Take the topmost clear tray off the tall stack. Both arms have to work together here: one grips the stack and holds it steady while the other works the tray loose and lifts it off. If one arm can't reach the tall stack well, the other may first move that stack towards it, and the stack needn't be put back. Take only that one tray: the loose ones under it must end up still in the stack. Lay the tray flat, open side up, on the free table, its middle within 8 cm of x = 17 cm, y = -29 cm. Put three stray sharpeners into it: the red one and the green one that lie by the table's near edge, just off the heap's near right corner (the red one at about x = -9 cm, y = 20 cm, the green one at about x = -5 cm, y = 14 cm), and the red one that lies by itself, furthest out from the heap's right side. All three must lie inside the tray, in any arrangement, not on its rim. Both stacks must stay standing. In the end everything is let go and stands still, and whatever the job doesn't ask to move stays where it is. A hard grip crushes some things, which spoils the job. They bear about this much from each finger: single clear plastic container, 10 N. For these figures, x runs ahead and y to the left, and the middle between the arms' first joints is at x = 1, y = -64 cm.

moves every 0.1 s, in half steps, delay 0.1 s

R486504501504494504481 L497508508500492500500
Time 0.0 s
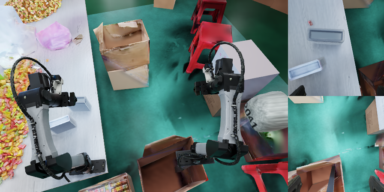C558 R571670367495589545600501509093 L397669353498589546600497509093

R470510503509488505481 L493516515498484500500
R430520508519470514490 L483536532494458497480
R393520514532454523500 L474548548490436495480
R357520521545440532500 L465560563487408489490
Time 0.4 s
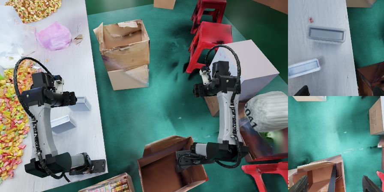C558 R564677367487588546598505518075 L396674355494591541597496522073

R340516530554432537500 L458566568485388485500
R331514537558426543500 L456564566486376481500
R327508544562424545500 L456554564490370477500
R325502544564424546500 L461548558490370473500
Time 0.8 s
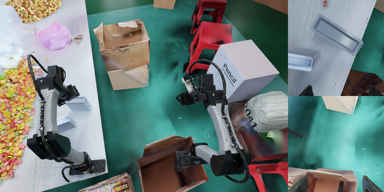C558 R541688368456575550585516551075 L391687367486596523572494569073

R323494540567424548500 L464552549487372467500
R323488538569424550500 L469560539483384465500
R323488538569424550500 L474566528479394464500
R324490532563428549500 L485552515479422472500
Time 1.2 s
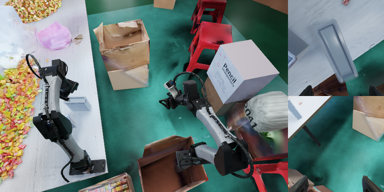C558 R515698372426553541557518580075 L386698377493599509523493597073

R326488526561434549500 L495538509482446478500
R329486521552446546500 L501516494487468487500
R335492515544456542500 L503502486489480493500
R340494512534466541500 L501496484491488495500
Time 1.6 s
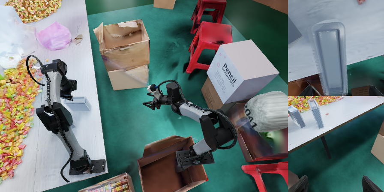C558 R489709374409534524529511595075 L385703380499600503502497600073

R341490518530472540500 L499498486494492497500
R341488522526476540500 L497502486494494497500
R343496520521478538500 L497504486492494499500
R347506518517478537500 L497504488494496499500
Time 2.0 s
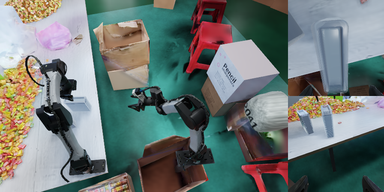C558 R461718377402518511512507599075 L385702379500600502500498600073

R351516513515480533500 L499502492
R354514509511482529500 L498500496
R358514505508484523500
R363506500506490518500
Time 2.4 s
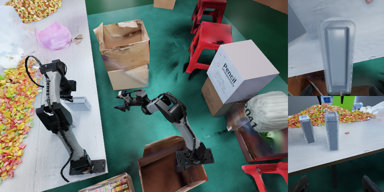C558 R440724379400508502502504600075 L385702378501600501499500600073

R367506500503496512500
R379512499
R388522502
R416532503493504495500
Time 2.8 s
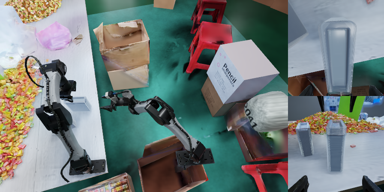C558 R419722378400500498498499600075 L385702378501600500499500600073

R440534505493504493500
R470532507493504493500
R487524507493504495500
R492520505496504496500
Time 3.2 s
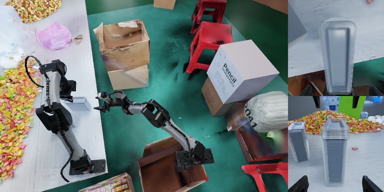C558 R412725379400502499499500600075 L385702378501600500499500600073

R494516503
R494514501
R494512499
R494510499
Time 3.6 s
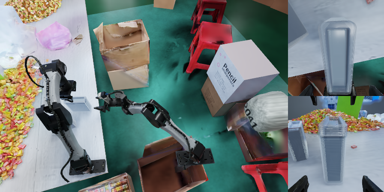C558 R412726380400503500500501600075 L385702378501600501499499600073

R496506496
R496500496
R498498498
hold
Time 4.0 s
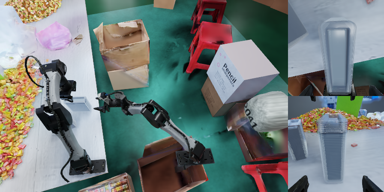C558 R411727379400503500500502600075 L385702378501600501499499600073

hold
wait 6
R494500499
R488500499
R472502497 L500504500498500500493
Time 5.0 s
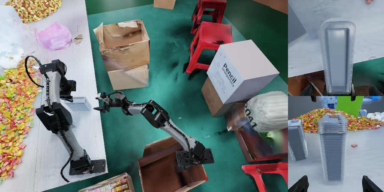C558 R411727380400502500500501600075 L385702378501600501499499600073

R457506494 L500506500498500500493
R445510491 L498516498498498500488
R441516491 L498528498496498498491
R445518495495502494500 L498538496496498498495
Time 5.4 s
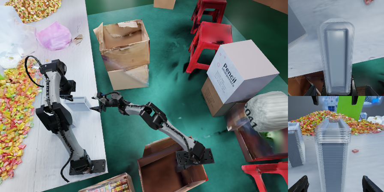C558 R402726379400500500500499600075 L385703379500600501499499600059

R454520498495504492500 L497542494494498499500
R468520503493504491500 L497538494
R478520504493504491500 L498530496
R488518505495502492500 L500524496
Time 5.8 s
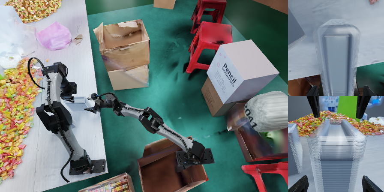C558 R396726378400500500500500600075 L384708379501600499498501600059

R494516503495502492500 L500518496
R498514500495502494500 L499510494
R500508500 L501508494
R498506500498500496493 L501506492
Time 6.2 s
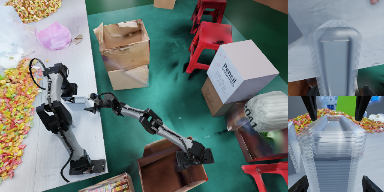C558 R395728379400502501501501600075 L384710379501600499498501600059

R498506498498500498493 L501504492
R500504498500500498486 L501504492
R500500498500500500486 L501502492
R500500498500500500486 L501500494
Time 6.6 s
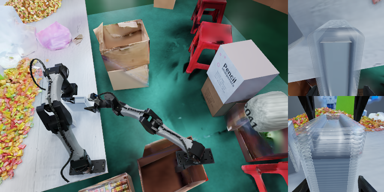C558 R395729379400503501501502600055 L384711378501600498498502600059

R500496498500500500486 L502496496
R500496500500500500488 L502492498
R500496500500500500493 L500492500
R500496500500500500493 L500492500
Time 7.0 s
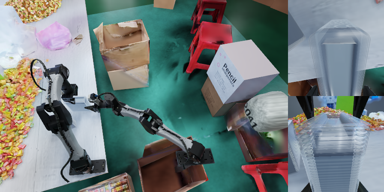C558 R395729379400503501501502600047 L384712378501600498498502600059

R500496500500500500494 L500492500
R500496500500500500504 L500494500
R500496500 L500496500
hold
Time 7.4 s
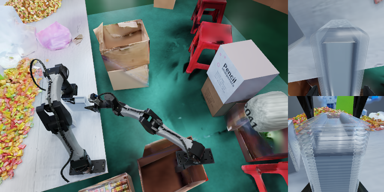C558 R395729379400503501501502600047 L384711378501600498498502600059

hold
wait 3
L500500500500500500495
L500500500500500500495
L500500500500500500495
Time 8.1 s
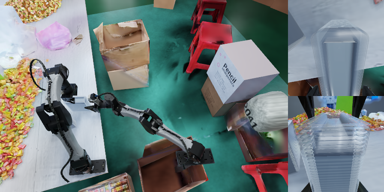C558 R395729379400503501501502600047 L384711378501600498498502600054

L500500500500500500495
L500500500500500500495
L500500500500500500495
hold
